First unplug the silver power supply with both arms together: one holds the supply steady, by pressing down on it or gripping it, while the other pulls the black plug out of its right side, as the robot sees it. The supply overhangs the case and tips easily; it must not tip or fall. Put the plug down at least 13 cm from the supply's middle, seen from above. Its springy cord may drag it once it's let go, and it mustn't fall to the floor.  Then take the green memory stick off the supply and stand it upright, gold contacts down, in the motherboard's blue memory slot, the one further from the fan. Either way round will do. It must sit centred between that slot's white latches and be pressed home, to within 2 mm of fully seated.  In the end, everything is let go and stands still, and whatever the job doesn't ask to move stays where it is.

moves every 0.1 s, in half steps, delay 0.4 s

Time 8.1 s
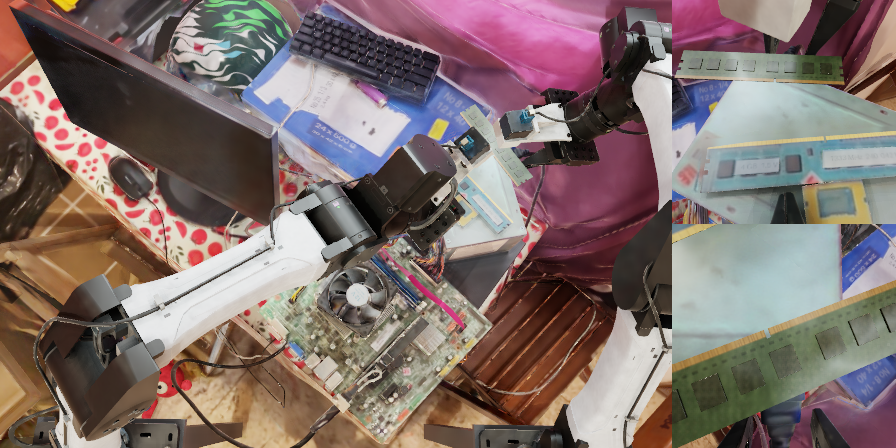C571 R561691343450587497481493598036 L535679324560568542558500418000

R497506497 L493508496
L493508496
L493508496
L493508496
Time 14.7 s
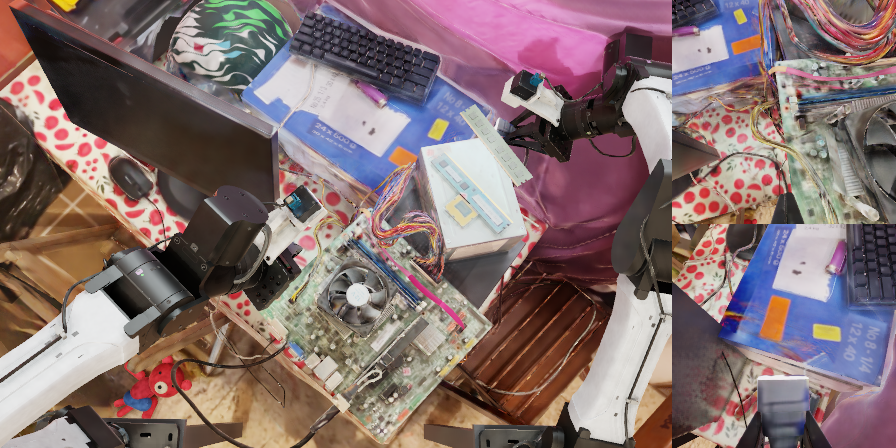C571 R565712362435574517532507594022 L484682304551578536560497420000

R443548534507508513490 L514426511547530445500
R436550535508506511490 L510428507550532445500
R432550536511504511490 L506426506554534444500
R439544532510504510490 L504426507553532448500
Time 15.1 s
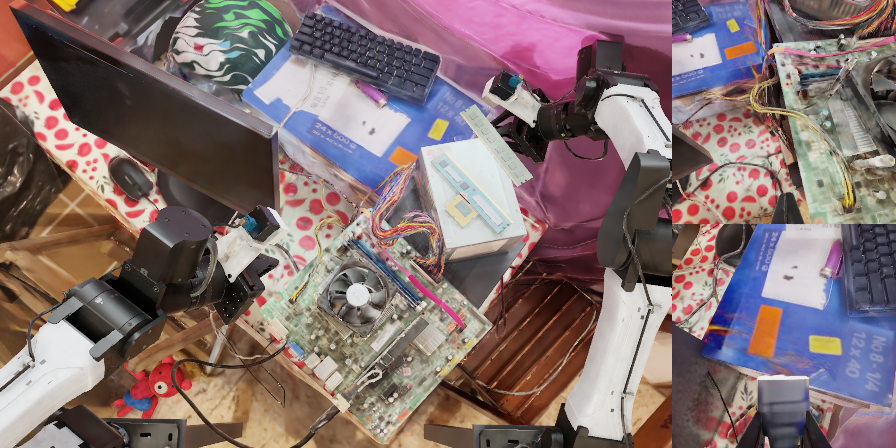C571 R559721367433572520537508593022 L476687301565567536555492417000

R433550532513502510490 L515416510550528459500
R436548532513502510490 L530402516547524468500
R445544532514502509490 L530408519543520475500
R459544521510502507490 L524420519537514480500
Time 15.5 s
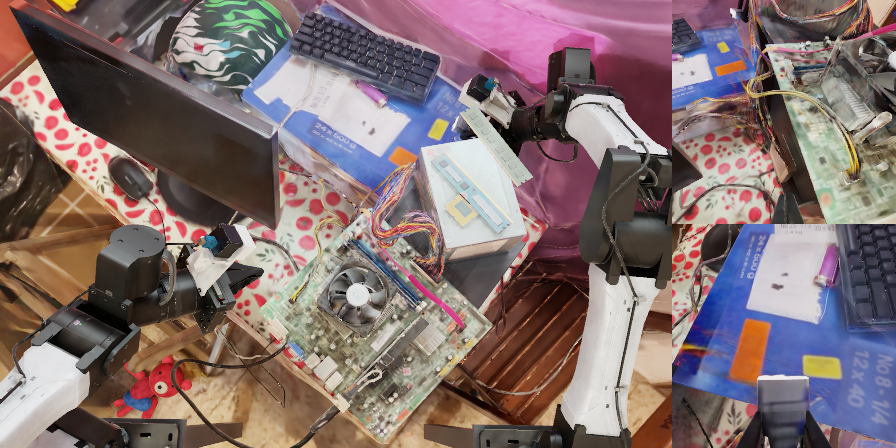C571 R551730372433570524539505592022 L470692298577553535548487413000

R473538515508502506490 L520428520535512482500
R483534511508502506490 L517432520534510483500
R483526508507500504490 L515436519531508486500
R483526506507498504490 L513448518526504489500
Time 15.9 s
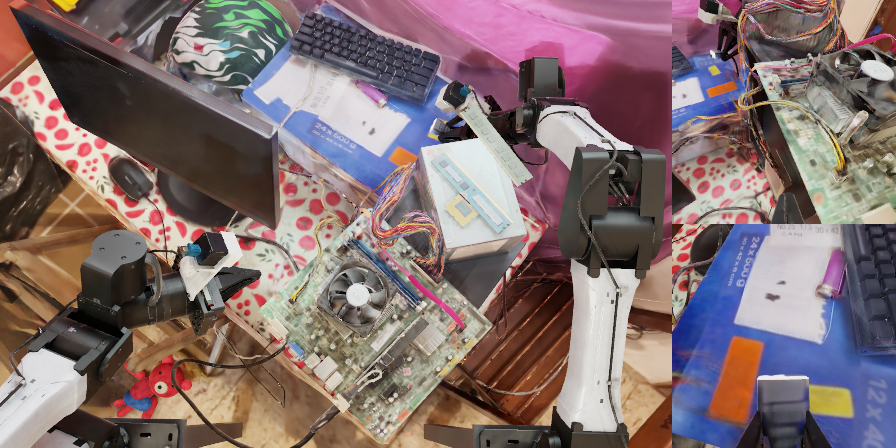C571 R544738376432568527539503592022 L471689298584544533541489410000

R483526506506498506490 L508456517521502493500
R483530506506498506490 L507466516517500494500
R483530506506498506490 L504476510511500497500
R482528507507498504490 L503490506
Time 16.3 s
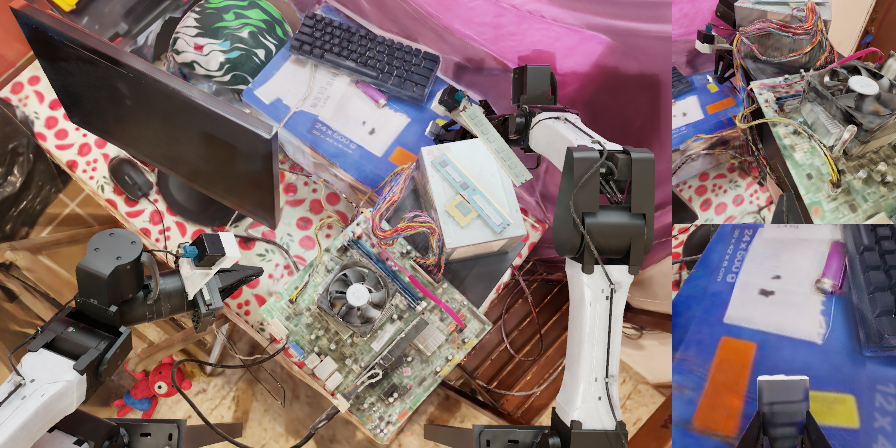C571 R543742377432567528540502592022 L472685298587538532537493408000

R482526507507498504490
R482524507507498504490
R480522506507498504490 L500504500
R482520504507498504490 L499504501
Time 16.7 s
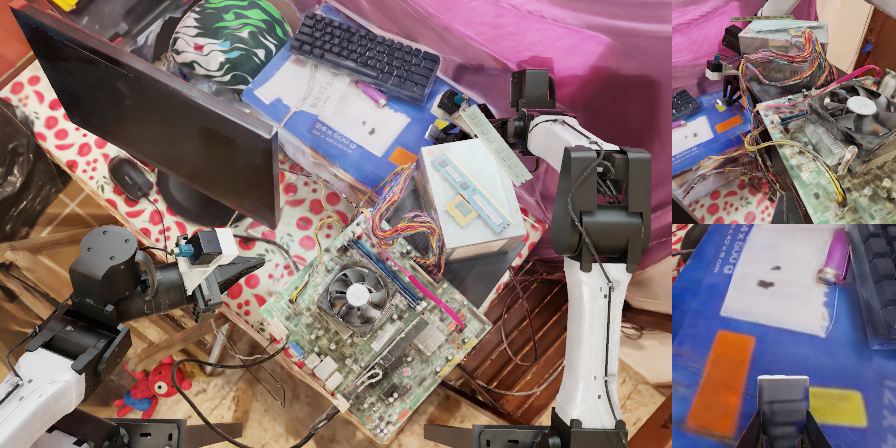C571 R543745376432568528541503591022 L473681300588533534536499407000

R482518504508496503490 L499504501
R483518503507496501490 L499504501
R483518503507496501490 L499504501
R483518503506496503490 L497506500
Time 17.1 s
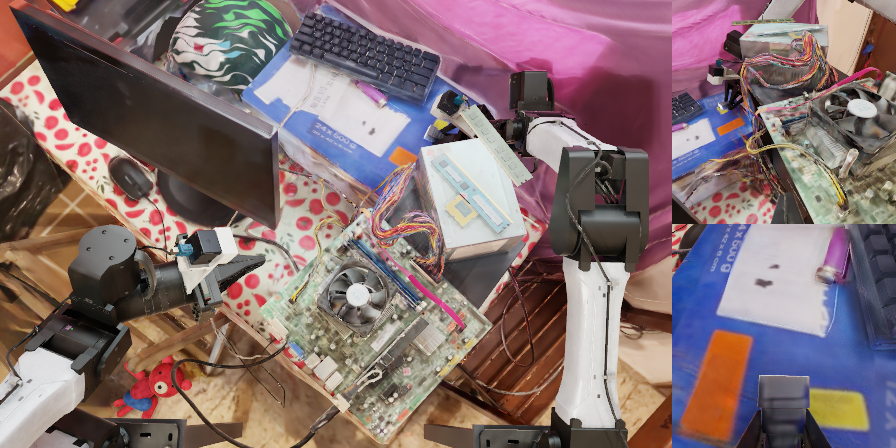C571 R543746377431567528541503591022 L473680300588532534536500407000

R483516503506498503490 L497506500
R484516501506498500490 L499506499
R484514501 L499506499
R484514501506498500490 L499506499
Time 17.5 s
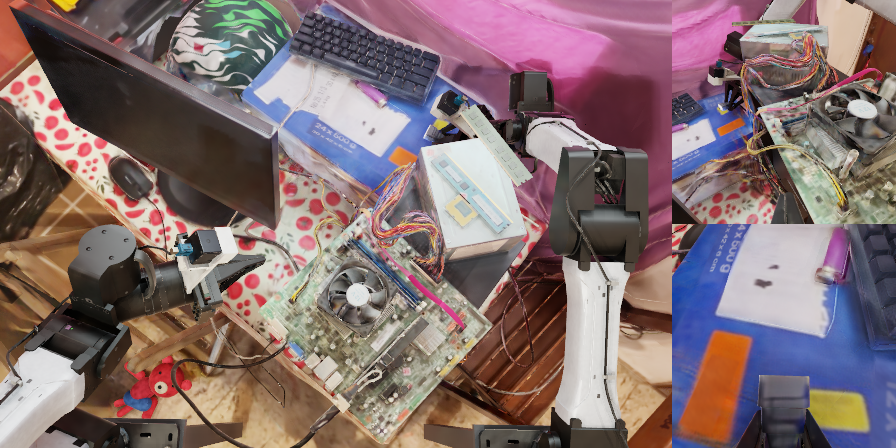C571 R543746377431567529541503591022 L473680300588532535536500407000

R486512500
R487510498
R487510498
R489508500
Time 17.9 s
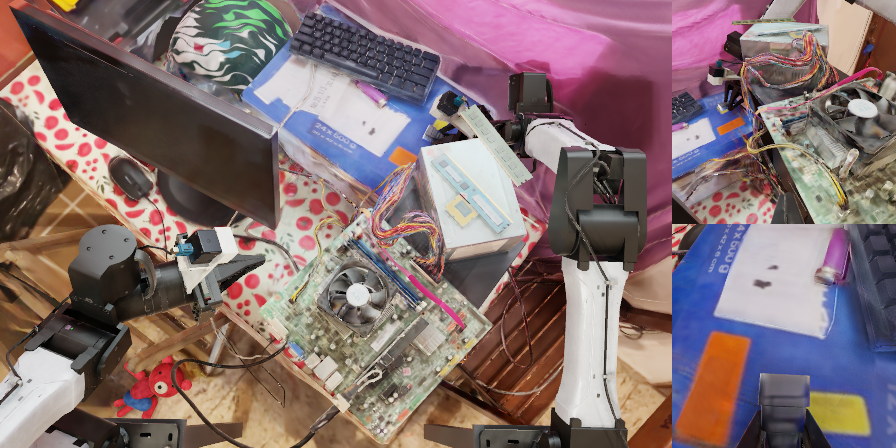C571 R543747377431566529541503591022 L473680300588532535536500407000

R490506499
R492504497
R492504497
R492502497
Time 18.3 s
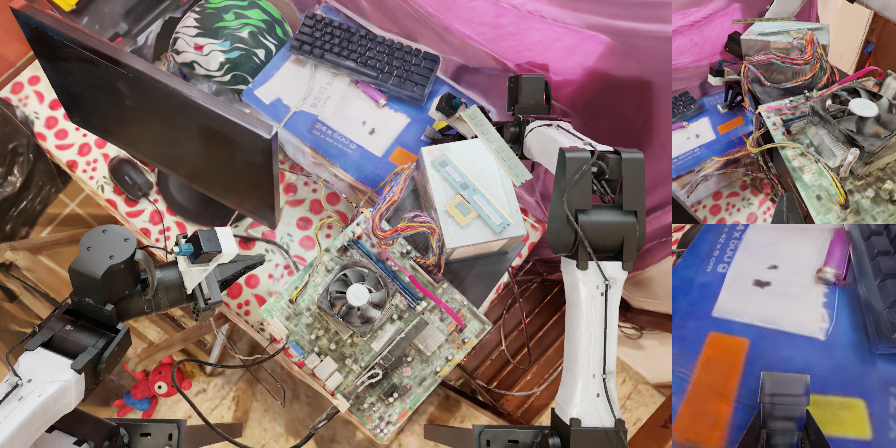C571 R542748377431566530541501591021 L473680300588532535537500407000

R492502497500498500521
R492502497500498500521
R493502499500498500518
R503492500
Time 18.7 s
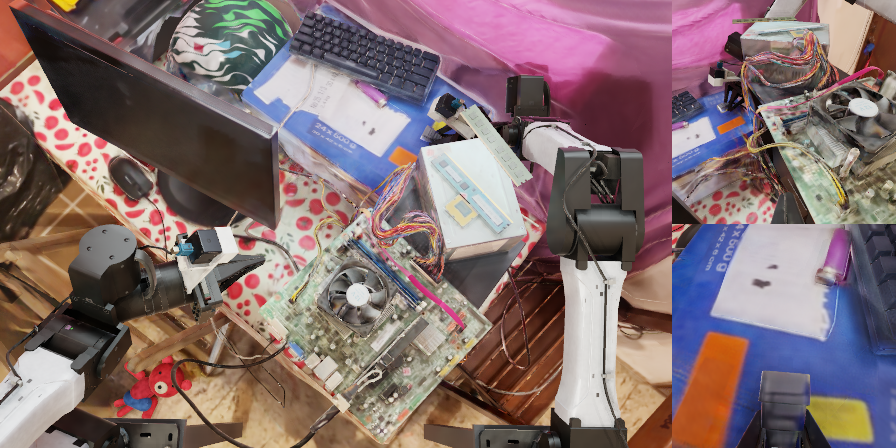C571 R542748378431565530540501591021 L473680300588532535537500407000

R516486507
R516486507
R518448504496506501500
R524408502492510500500
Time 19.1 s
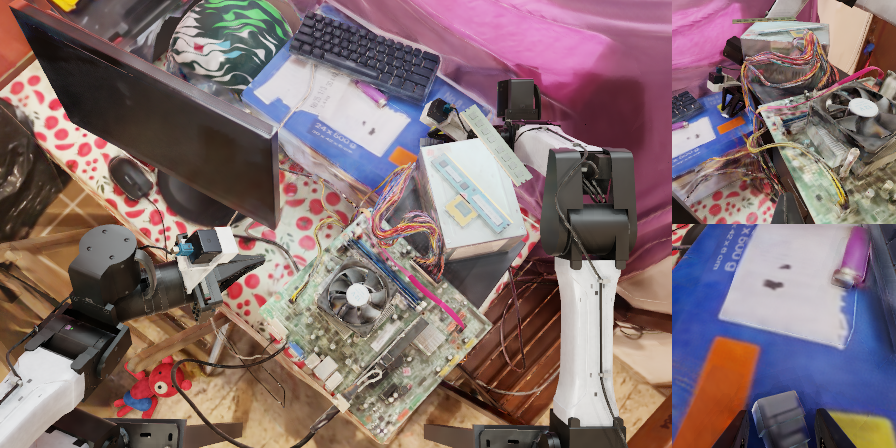C571 R539750376430566528538501592041 L473680300588532535537500407000

R538376502482518498500
R548350509479526496500
R555342510477532494500
R558350505475534491500
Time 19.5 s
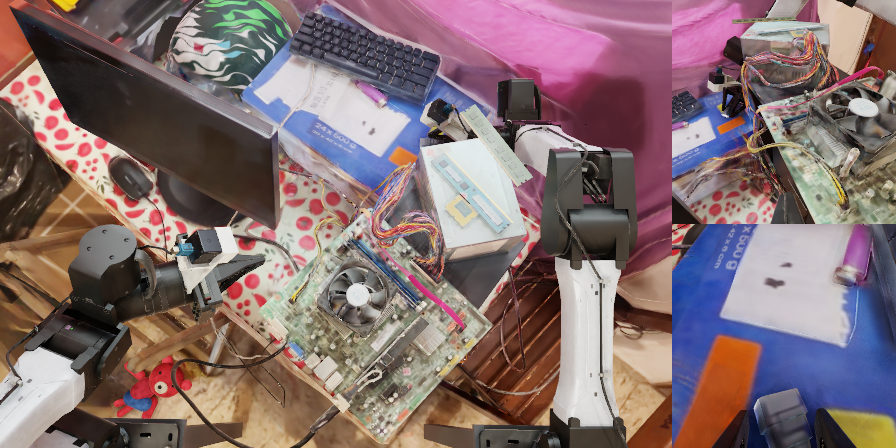C571 R540750375430566527539503592041 L473680300588532535537500407000

R555352502476536487500
R552352499479536484500
R547348490483536483500
R543344486486534480500
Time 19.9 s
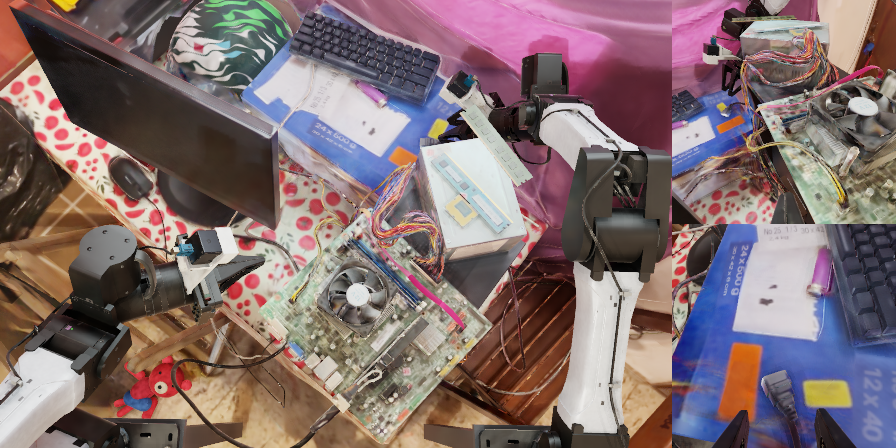C571 R546732376434570528549511586041 L473681300588533535537500407000

R537344478487534479500
R533344471489536477500
R517350452489536474500
R505354439487534473500
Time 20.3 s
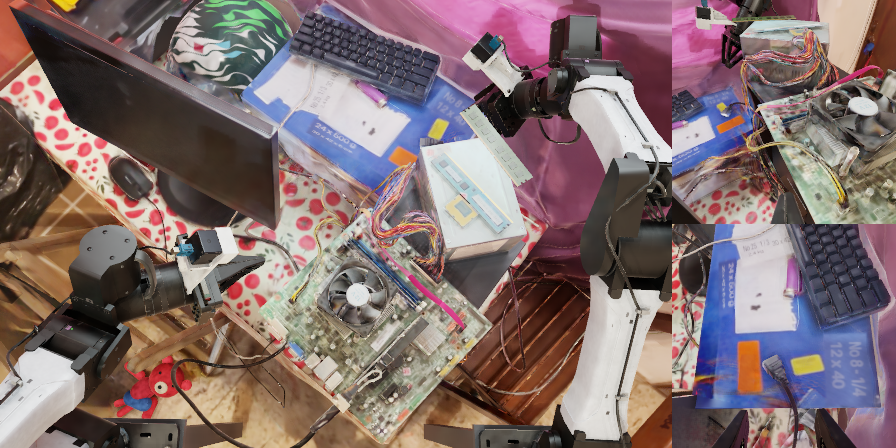C571 R553712376444577531563515576041 L473681300588533535537500407000

R475372423486528469500
R457386411482526467500
R461424415482520470500
R474452430485516476500
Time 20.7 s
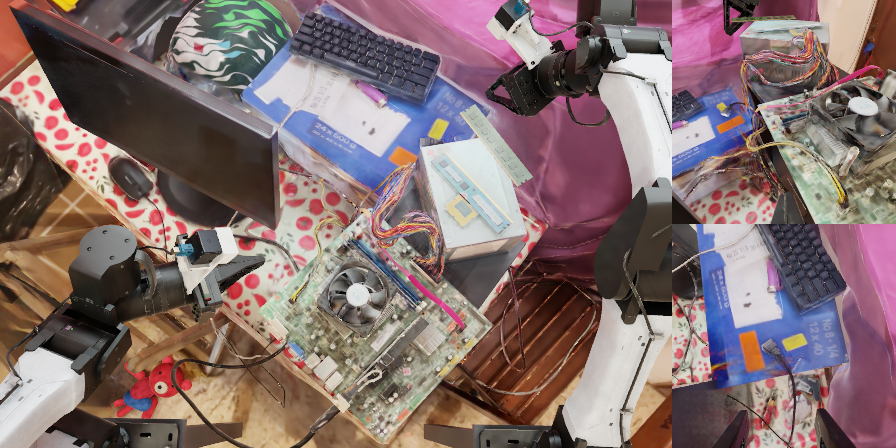C571 R558692373459584535576511564041 L473681300588533535537500407000

R492472449487512482500
R497478463492510483500
R496472470496508487500
R490468476500504489500
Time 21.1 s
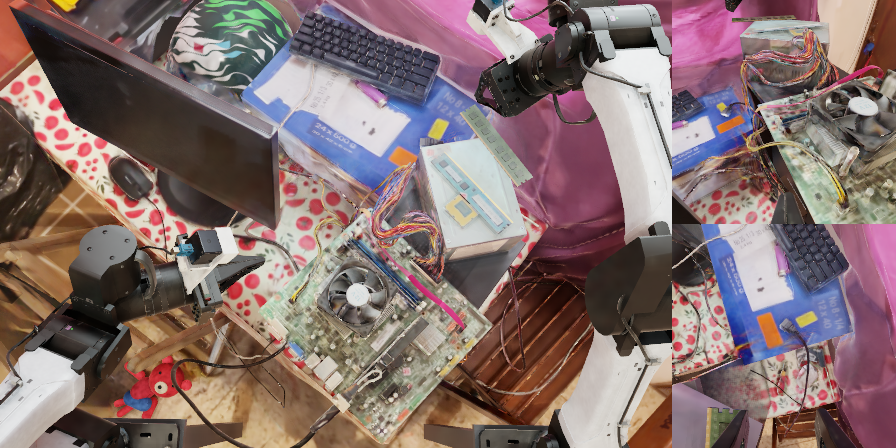C571 R550678361473591530582505558041 L473681300588533535537500407000

R489464480503504492500
R492462483504504493500
R490460484504502493500
R492458486506502494500
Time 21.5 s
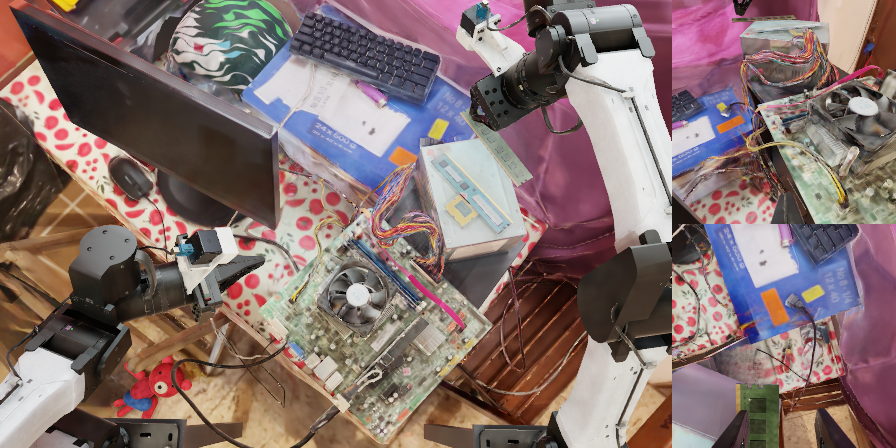C571 R549679356481595524584504554041 L473681300588533535537500407000

R493458490507502496500
R497462494509502497500
R500462497509502497500
R500460497510502499500
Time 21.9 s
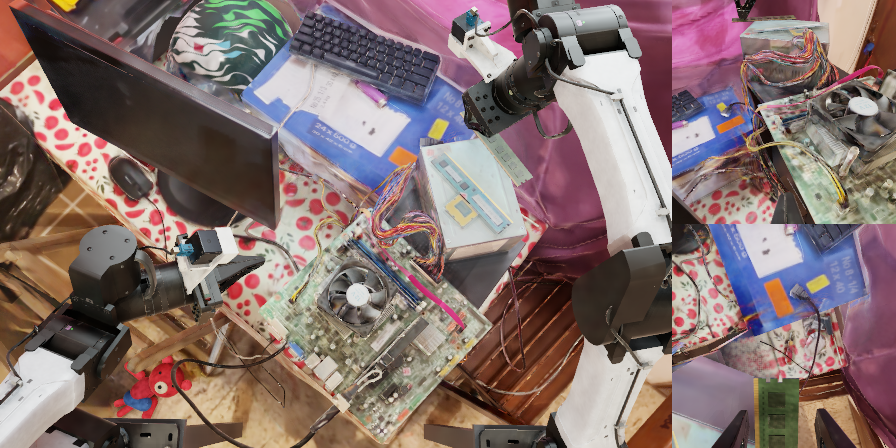C571 R547680353484597520584503554041 L473681300588533535537500407000

R500460497510500499500
R499460499510500499500
R499464499510500499500
R497476500507500499500
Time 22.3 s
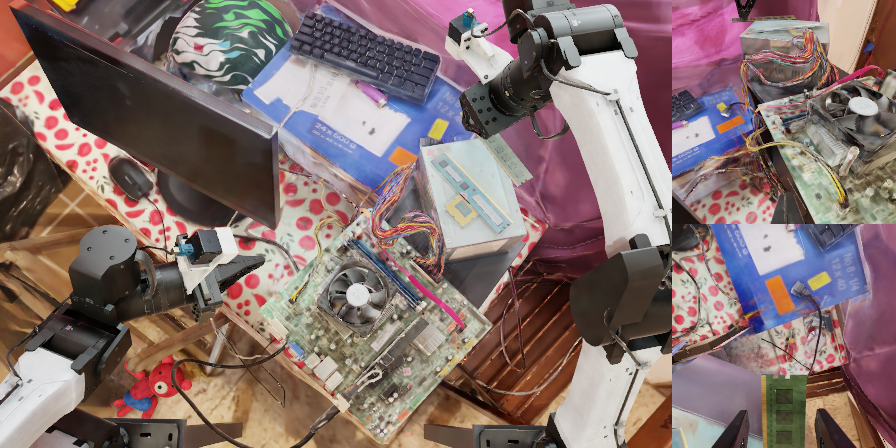C571 R547680352485597519585502553041 L473681300588533535537500407000

R500492500
hold
R501506501
R501506501
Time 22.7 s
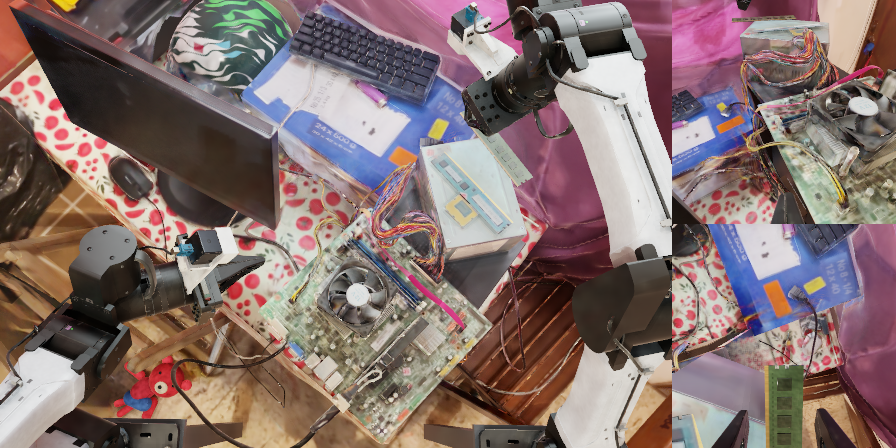C571 R546676352486596523585500553041 L473681300588533535537500407000

R501506501
R500506503
R500506503
R501506501
R500508500
R500508500
R500508500
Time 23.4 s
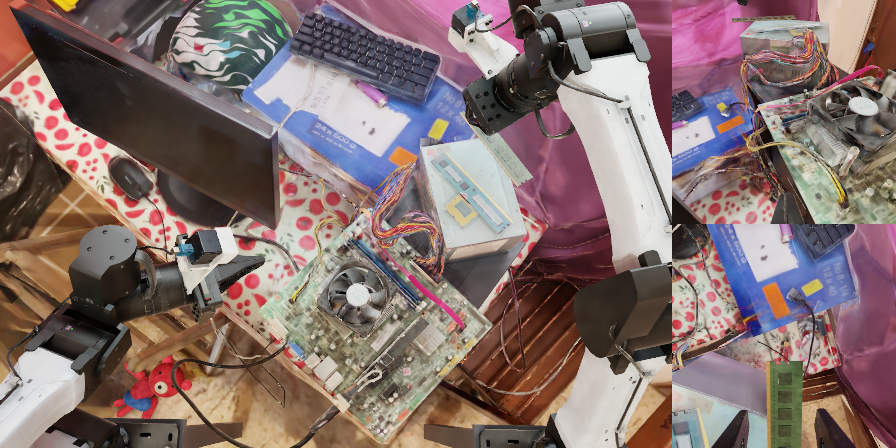C571 R546674352486596524585499553041 L473681300588533535537500407000

R500508500
R500508500
R500508500
R500508500
R500508500
R500506500
R500504500
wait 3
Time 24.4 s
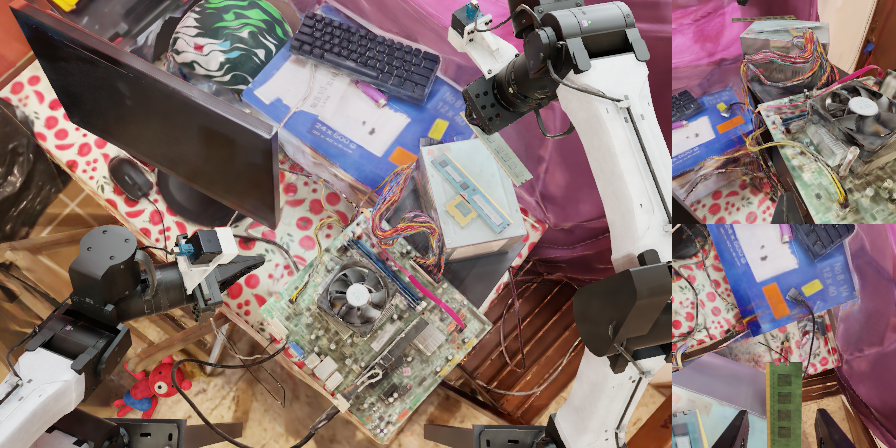C571 R546674352486596524585499553041 L473681300588533535537500407000

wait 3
R497510508
R493520516
R491524520
R490522518
R490512513
R491506508
R491508506
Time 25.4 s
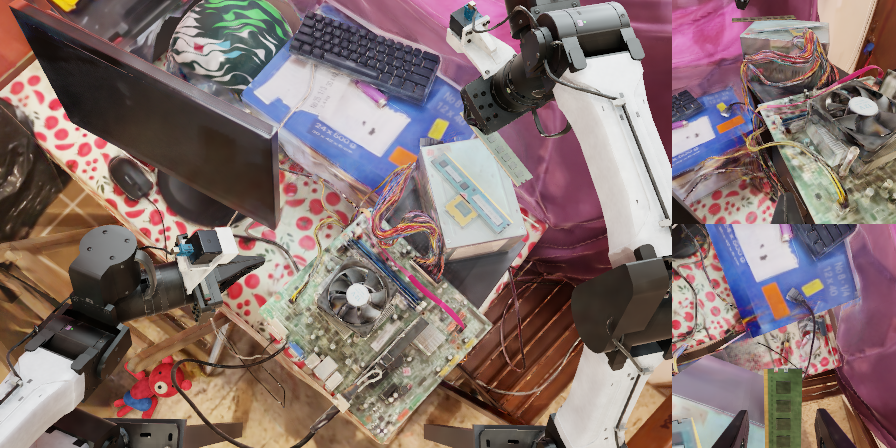C571 R546676353486596523585499553041 L473681300588533535537500407000

R491514503501496501500
R491514503
R491508503
R493500504
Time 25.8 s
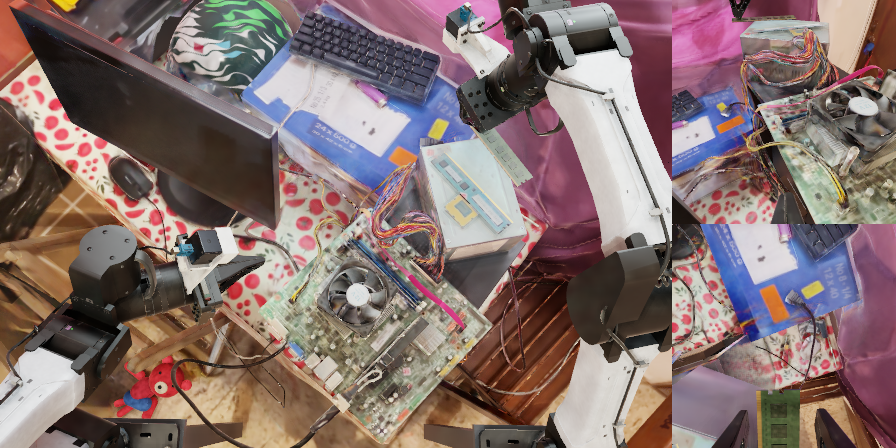C571 R546680355486596523585499553041 L473681300588533535537500407000

R493494504
R491494503
R493494501
R492494500
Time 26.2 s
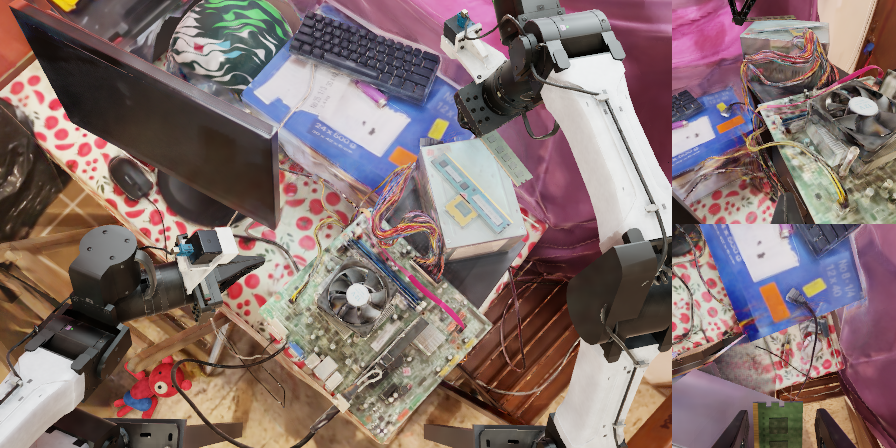C571 R546683355487597522585500553041 L473681300588533535537500407000

R493494499
R493494499
R494494497
R496494499
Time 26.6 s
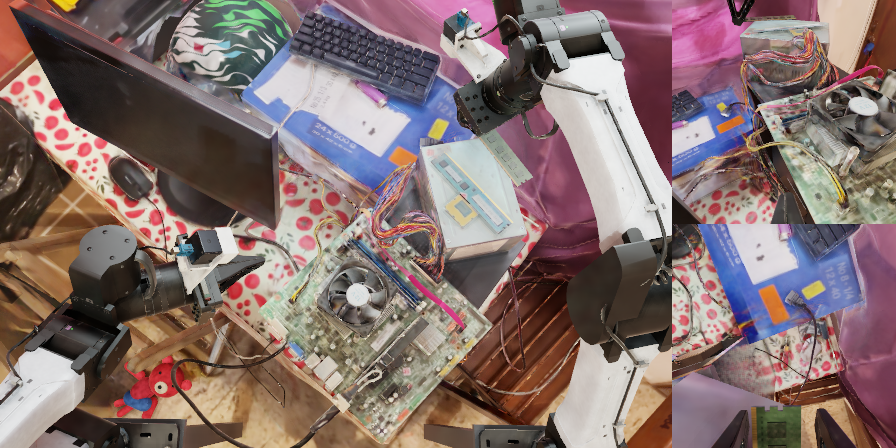C571 R546683356486596523585499553041 L473681300588533535537500407000

R499496499
R500496500
R500496500
R500496500
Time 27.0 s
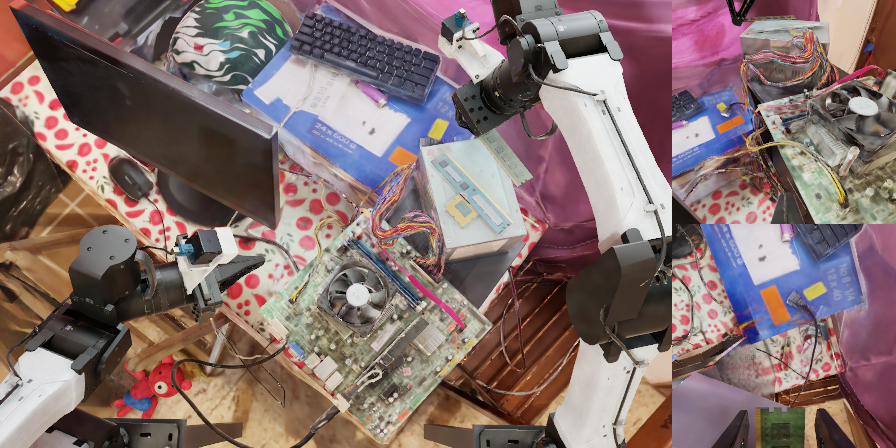C571 R545683356486596523584499554041 L473681300588533535537500407000

R500496500
R500496500
R500496500
R500496500
R500496500
R500496500
R500496500
R500496500
R500496500
R500496500
R500496500
hold
R500496500501502499479
R500496500501502499479
R500496500501500499488
R503498500500502500493
R504500501500502500493
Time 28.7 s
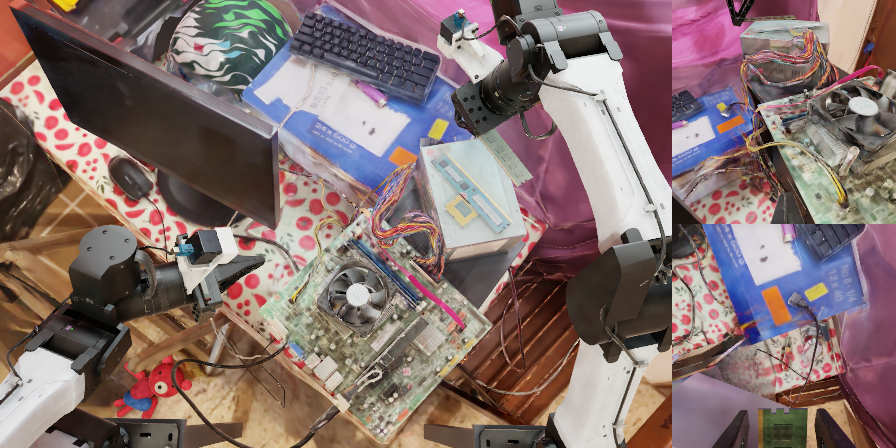C571 R545683355485596523584500554036 L473681300588533535537500407000

R504500501500502500493
R508492503500508500504
R513486502500514500500
R518486504500526500490
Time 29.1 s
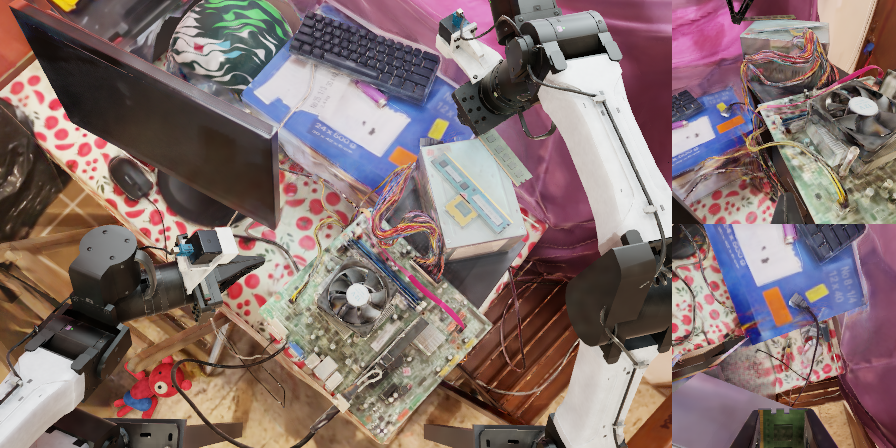C571 R544682355485596523584500554027 L473681300588533535537500407000

R524486504501538499490
R528488506501546499504
R530490507501550499500
R531496506500552497500
R531504506500554497500
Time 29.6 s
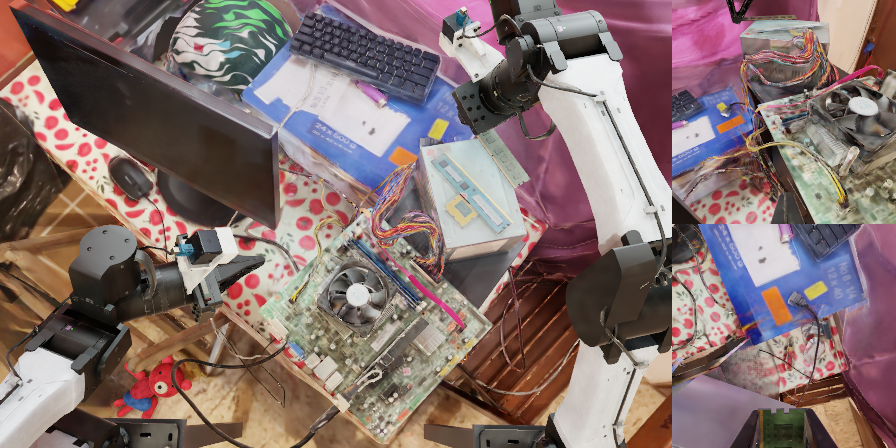C571 R545682355486596523587501549027 L473681300588533535537500407000

R532506507500554497500
R532504507500554497500
R528508506500544497500
R523514506500534497500
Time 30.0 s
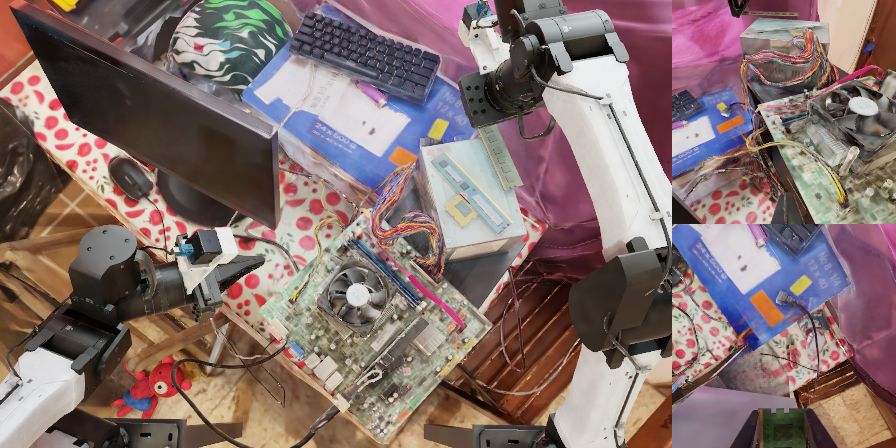C571 R547680356491596526595501531027 L473681300588533535537500407000

R518516504500522497500
R516514504499514496500
R513508504500508494500
R513506504501506496500
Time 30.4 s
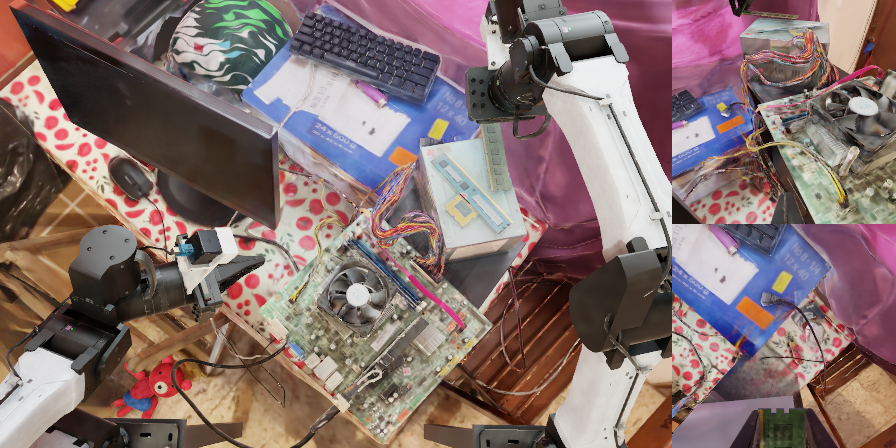C571 R550680356497596527600501508027 L473681300588533535537500407000

R511506506
R510506504
R508504503
R507504501
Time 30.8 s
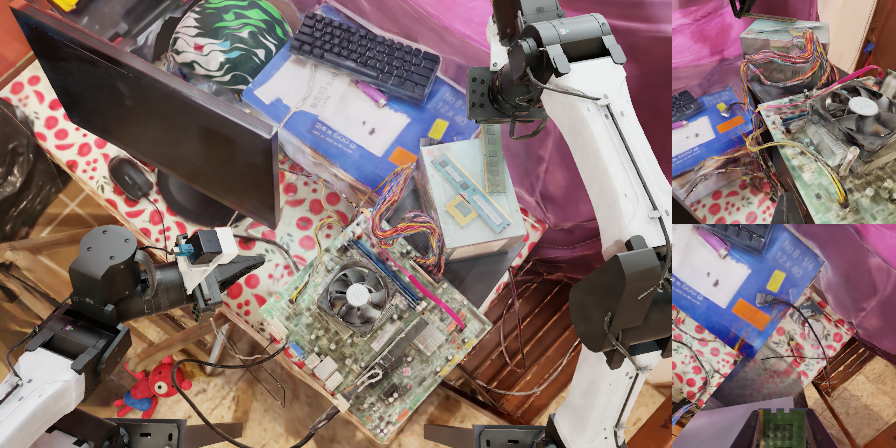C571 R551681356499596527600501500027 L473681300588533535537500407000

R506504500
R503504500
hold
hold
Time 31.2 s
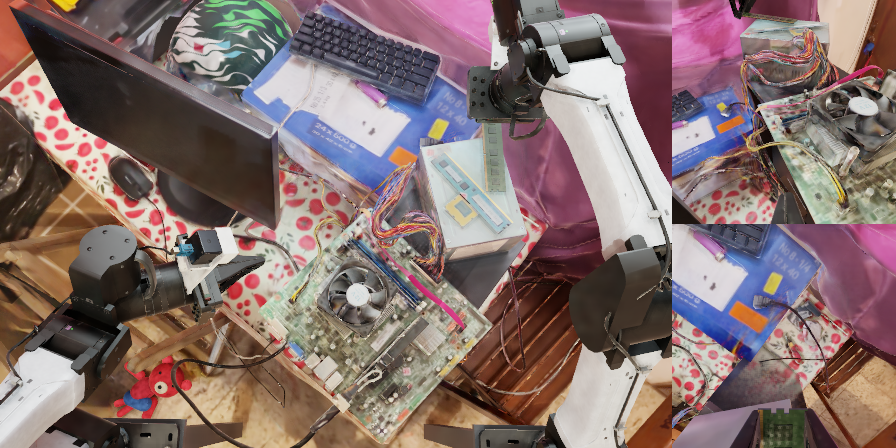C571 R552682356501596528600500498027 L473681300588533535537500407000

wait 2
R500500500500498500515
R500500500500498500515
R499500499500498500511
hold
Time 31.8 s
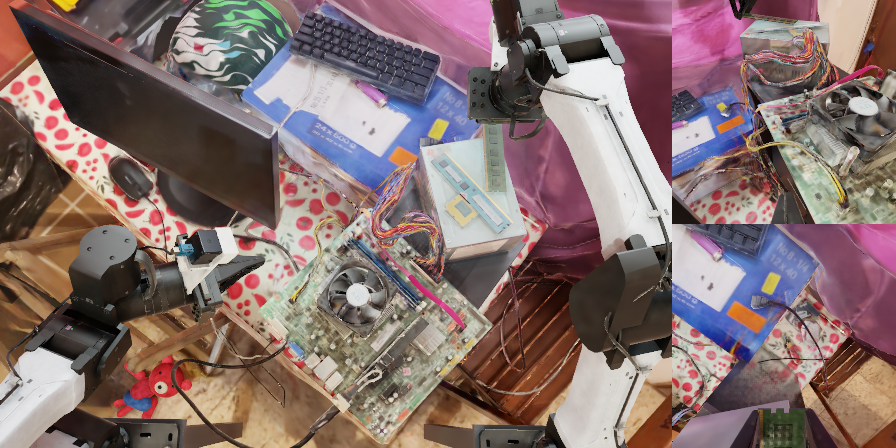C571 R552682356502596528600499498027 L473681300588533535537500407000

hold
hold
R501474501501502504494
R504450504504506510494
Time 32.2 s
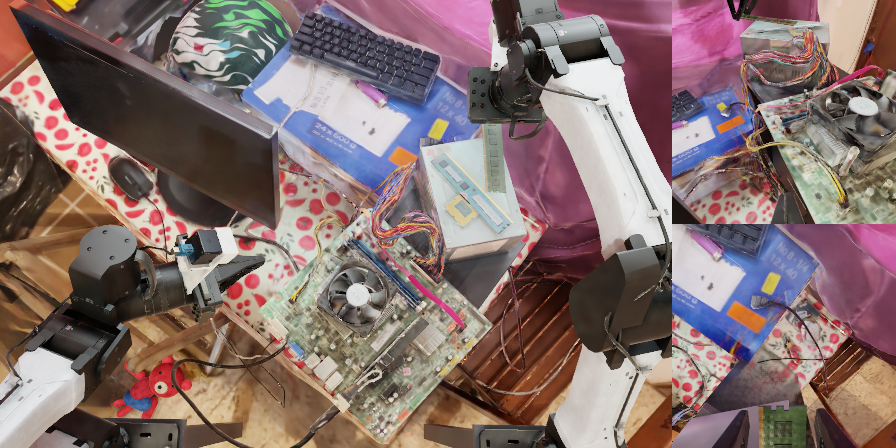C571 R552682356502596528600499498041 L473681300588533535537500407000

R507446507508514523487
R511458511511520534490
R511478506510524544495
R506484509512524550500
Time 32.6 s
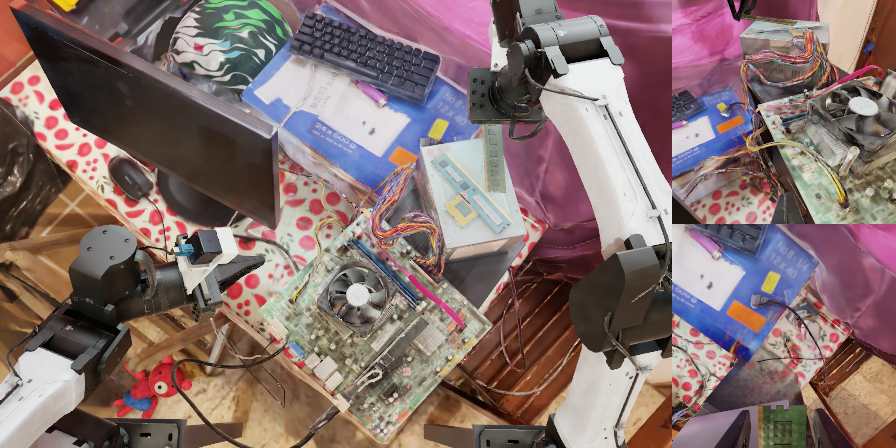C571 R552682356502596527600499498039 L473681300588533535537500407000

R498484516515524552500
R493480521519522554500
R491478525521520555500
R491478525519518557500
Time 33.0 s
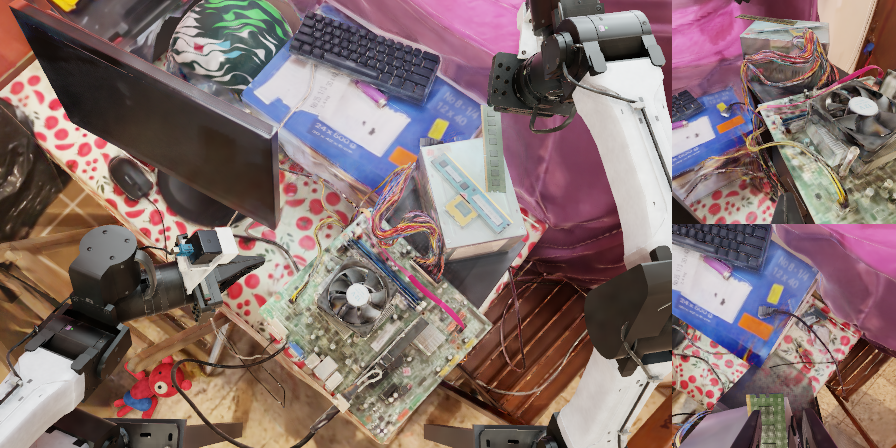C571 R557676357493594533599512488026 L473681300588533535537500407000

R493478527521516558500
R491478525521516558500
R491478523519512560500
R491474523522510560500
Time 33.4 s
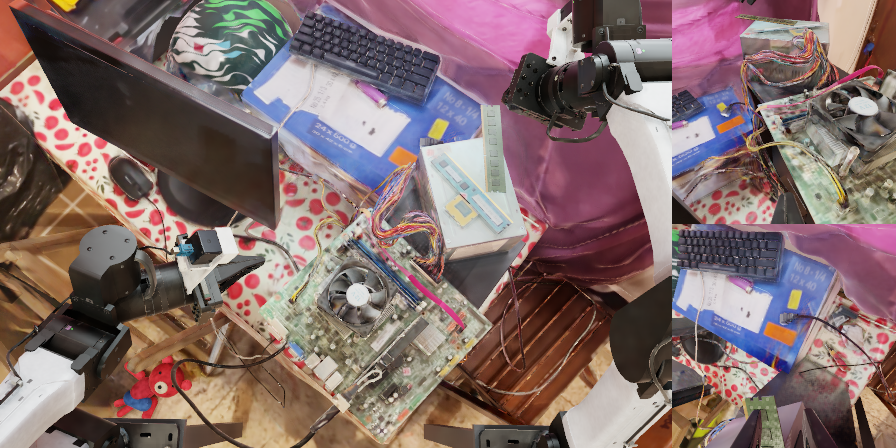C571 R559677357477589540591534477026 L473681300588533535537500407000

R493474521522506560500
R491474517522504560500
R490472515524500561500
R491470511524498561500
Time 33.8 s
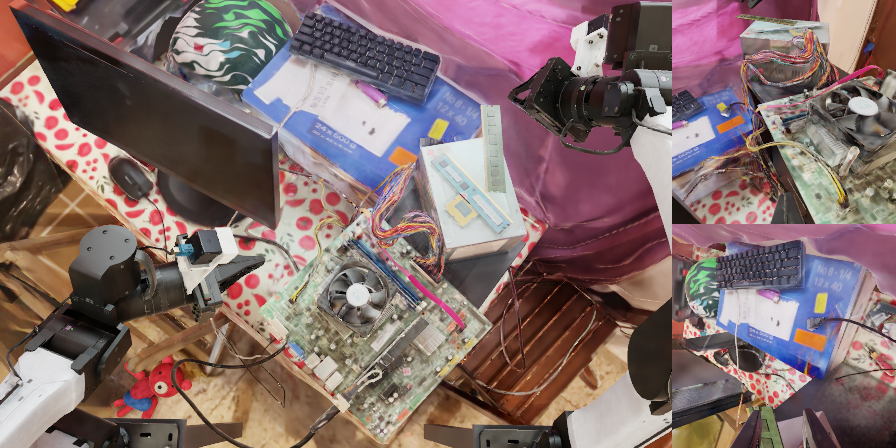C571 R561678358462580547579554470026 L473681300588533535537500407000

R493468507524494561500
R493466504525490560500
R490466499526484558500
R490470493526478558500
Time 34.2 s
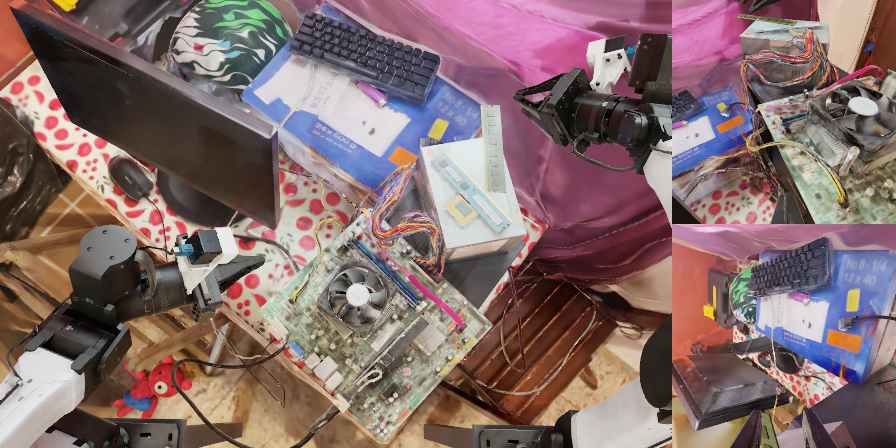C571 R562680359445563555557576469026 L473681300588533535537500407000

R489478489525472554500
R489488489524468547500
R487496487520470537500
R487496487518470530500
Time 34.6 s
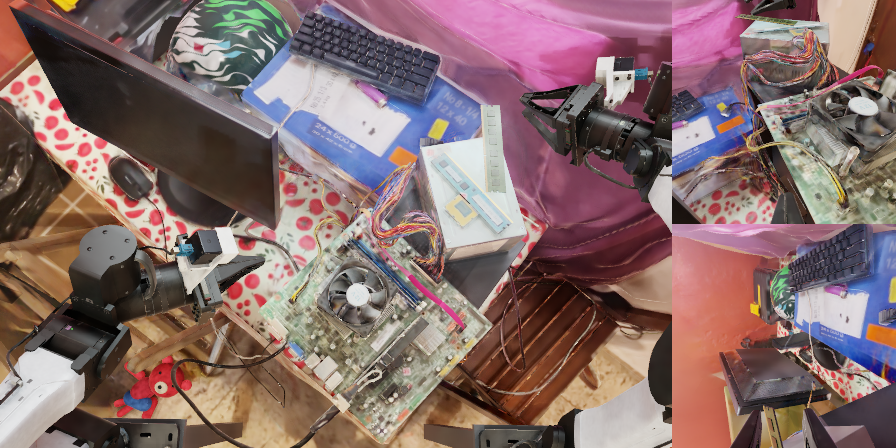C571 R563680358431542559534591475026 L473681300588533535537500407000

R489498486517472523500
R490504484515472521500
R492512480513472518500
R494512483510476516500
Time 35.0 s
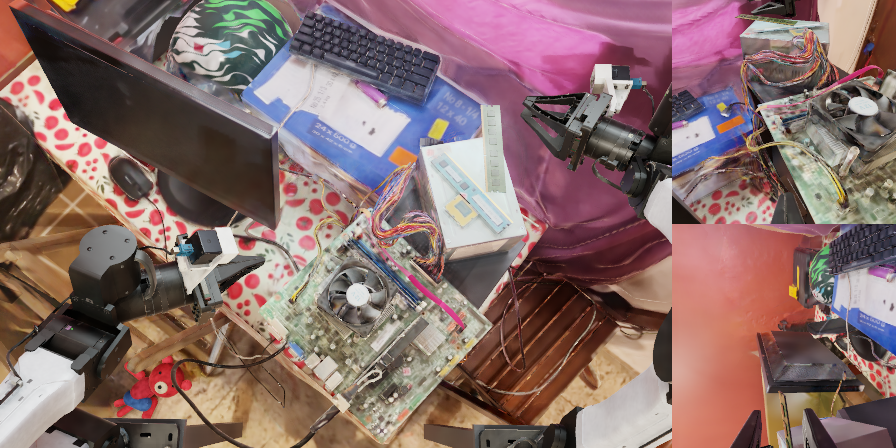C571 R562680357419521555516598485026 L473681300588533535537500407000

R496506487507482510500
R496502490506488506500
R497504491503490503500
R499508493500492503500
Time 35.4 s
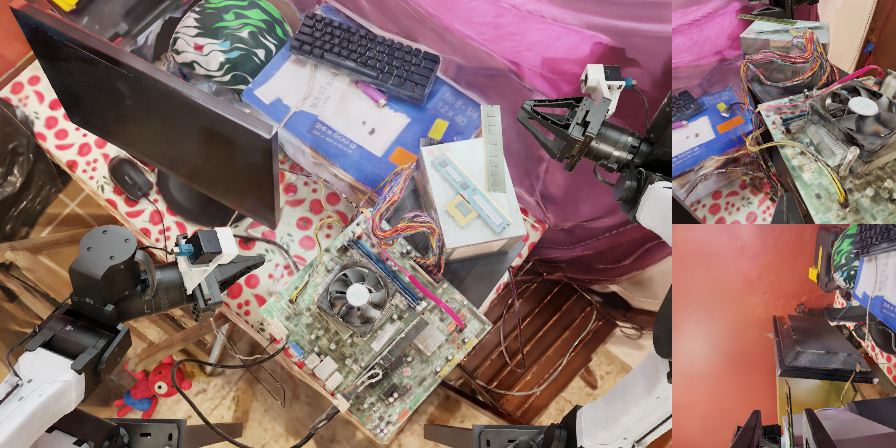C571 R561680356413510547508599493026 L473681300588533535537500407000

R499510493500494503500
R500510497
R500508500
R500506500
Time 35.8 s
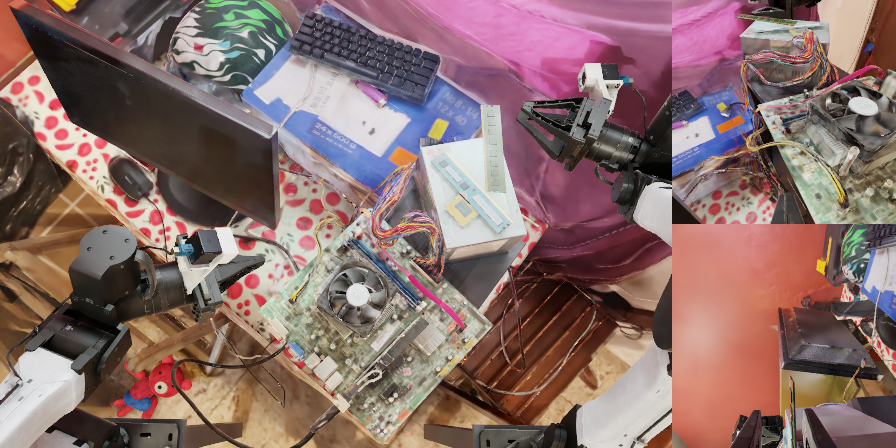C571 R561679355411507544506600496026 L473681300588533535537500407000

hold
hold
hold
hold
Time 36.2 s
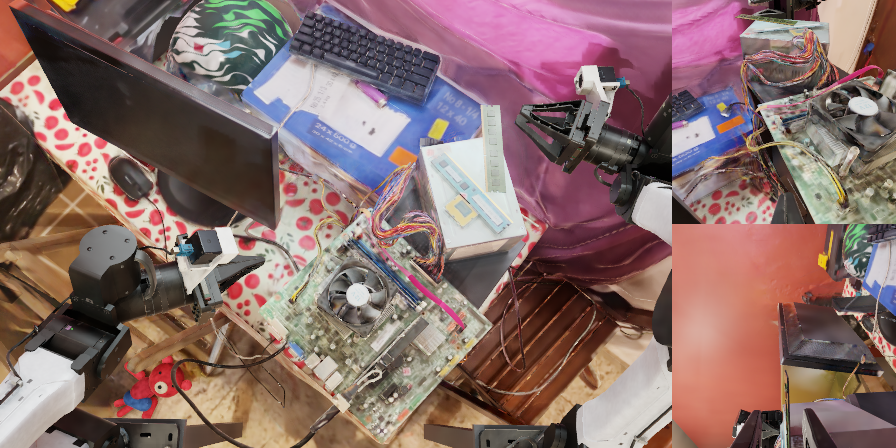C571 R560680354410506542505600496026 L473681300588533535537500407000

hold
R484502504499496501495
R473504507500492503495
R465504510500488503500
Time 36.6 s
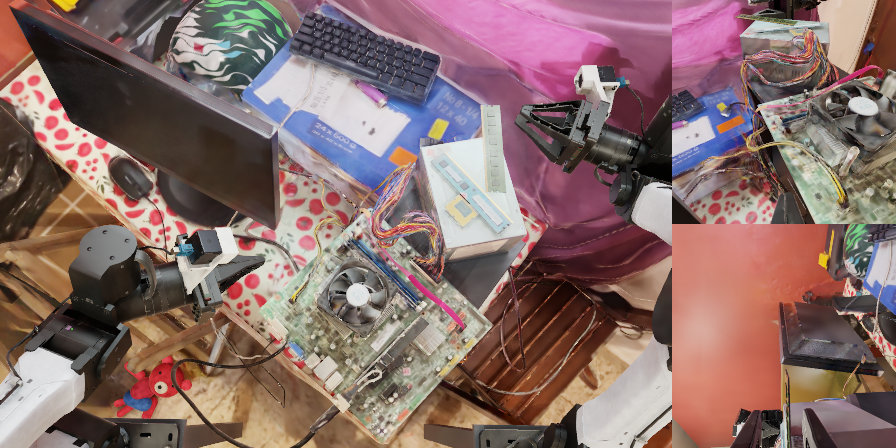C571 R560680354409506542505600496026 L473681300588533535537500407000

R467498507501490501500
R467488507504490501500
R472484508507492499500
R473486510507492499500
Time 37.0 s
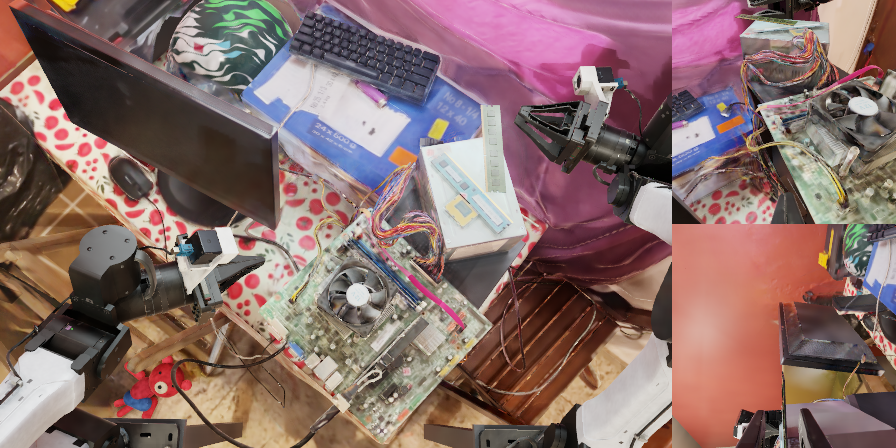C571 R560682355409505541504600495022 L473681300588533535537500407000

R472490511506490500500
R473492510504492501500
R472494508504492501500
R476490507504492501500
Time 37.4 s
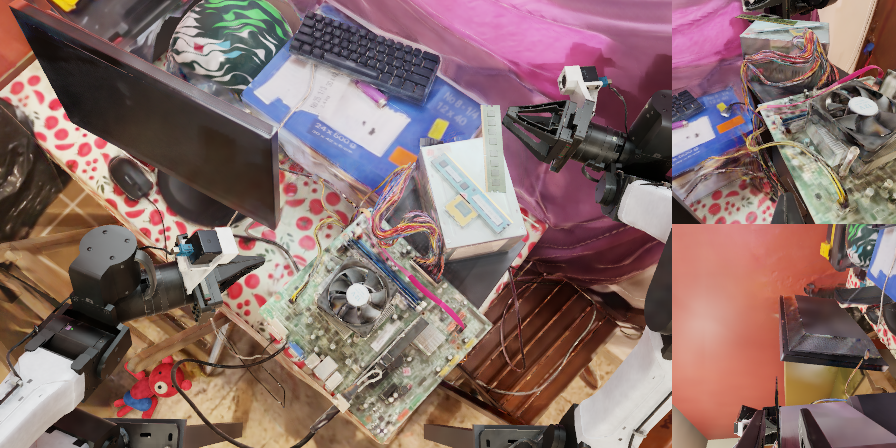C571 R556682355408505538503600495022 L473681300588533535537500407000

R480486506506494500500
R486486506504496499500
R489486506
R489488506
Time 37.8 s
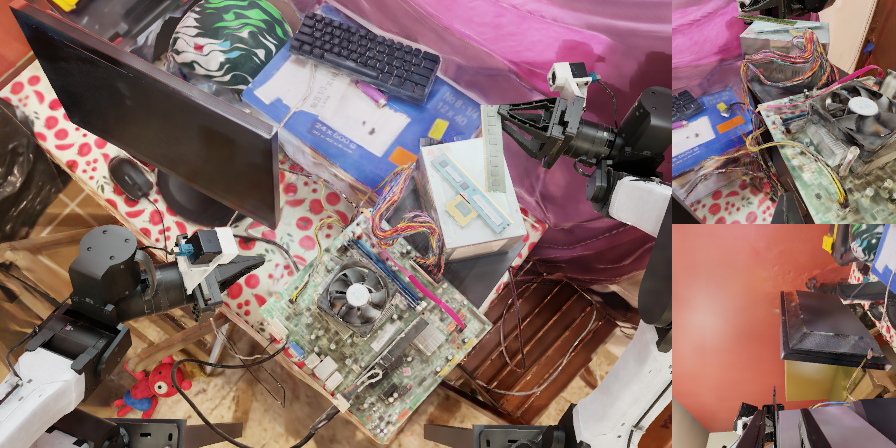C571 R553683356406504535502600495022 L473681300588533535537500407000

R490488504504498499500
R491488503
R496492501
R499492501
